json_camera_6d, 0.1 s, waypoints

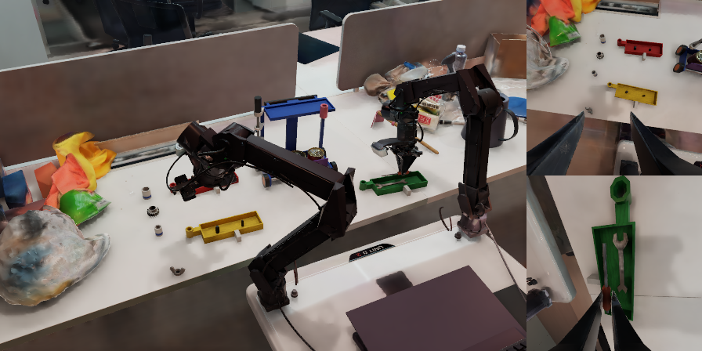R 435 -16 1472, 1 95 32, -19 -31 93, 12. L -148 32 1132, -31 36 88, 84 -34 43, 62. Camera 930, 0 -80 -60
{"right": {"position": [0.435, -0.016, 1.472], "rotation": [-0.983, 0.064, -0.174, -0.185, -0.313, 0.931], "gripper": 0.012}, "left": {"position": [-0.148, 0.032, 1.132], "rotation": [-0.453, -0.869, 0.201, 0.837, -0.336, 0.433], "gripper": 0.062}}

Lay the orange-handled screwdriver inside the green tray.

{"right": {"position": [0.433, -0.007, 1.469], "rotation": [-0.972, 0.075, -0.223, -0.235, -0.297, 0.925], "gripper": 0.000}, "left": {"position": [-0.147, 0.033, 1.131], "rotation": [-0.445, -0.872, 0.203, 0.839, -0.327, 0.434], "gripper": 0.062}}
